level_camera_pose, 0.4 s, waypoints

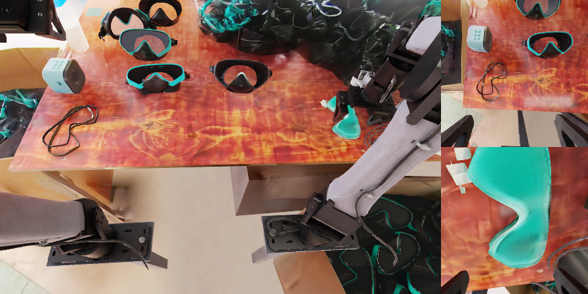R 389 497 391, 0 100 0, 99 0 -13, 92. L -305 236 350, -4 88 48, 100 0 8, 92. Camera 555, 3 86 51, 100 -3 0
R597624348500600500599500487092 L424559337496588548600500508092

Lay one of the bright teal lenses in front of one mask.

R598627348500600500599500487092
